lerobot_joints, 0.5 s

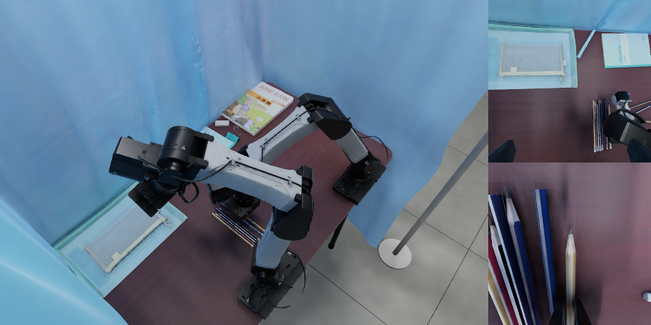R joints 63 123 88 -55 0 63, 183 126 16, -1 1 -100, -1 -100 -1, 11. L joints 35 80 106 -93 23 28, 250 322 336, 51 -12 -85, 0 -99 14, 94. Camera -185 528 1005, 41 -44 -80, -75 -66 -1
{"right_j1.pos": 62.8, "right_j2.pos": 123.2, "right_j3.pos": 88.5, "right_j4.pos": -55.2, "right_j5.pos": -0.5, "right_j6.pos": 62.7, "right_grip.pos": 12, "left_j1.pos": 34.8, "left_j2.pos": 80.4, "left_j3.pos": 105.7, "left_j4.pos": -93.4, "left_j5.pos": 23.0, "left_j6.pos": 28.0, "left_grip.pos": 100}

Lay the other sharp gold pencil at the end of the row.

{"right_j1.pos": 62.0, "right_j2.pos": 116.8, "right_j3.pos": 93.3, "right_j4.pos": -66.6, "right_j5.pos": -0.5, "right_j6.pos": 54.9, "right_grip.pos": 13, "left_j1.pos": 34.8, "left_j2.pos": 80.4, "left_j3.pos": 105.7, "left_j4.pos": -93.4, "left_j5.pos": 23.0, "left_j6.pos": 28.0, "left_grip.pos": 100}
